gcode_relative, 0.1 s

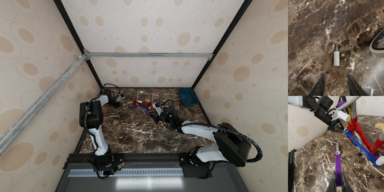R 285 12 171, 43 85 -31, 78 -52 -35, 10. L 462 291 49, 37 -42 -83, -77 -64 -3, 38. Camera -55 63 793, 65 -1 -76, -1 -100 1

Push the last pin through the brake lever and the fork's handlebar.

T1 G91 G1 X0.0 Y0.0 Z0.0 A0.0 B0.0 C0.0 S0.0
T2 G91 G1 X0.0 Y0.0 Z0.0 A0.0 B0.0 C0.0 S38.4
